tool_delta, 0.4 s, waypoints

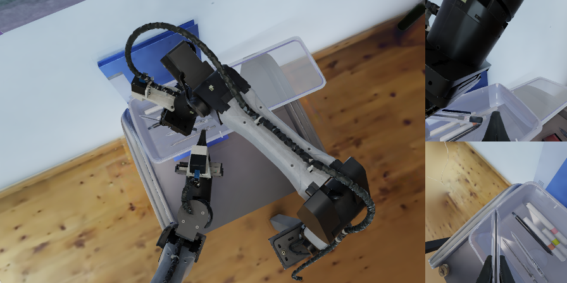R -108 695 171, -58 80 -10, 26 31 92, 10. L -21 687 134, 9 0 100, 100 0 -9, 0. Camera 864, 0 98 17, 100 0 0

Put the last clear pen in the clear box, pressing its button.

R510490492503503498490 L499501503500499500500
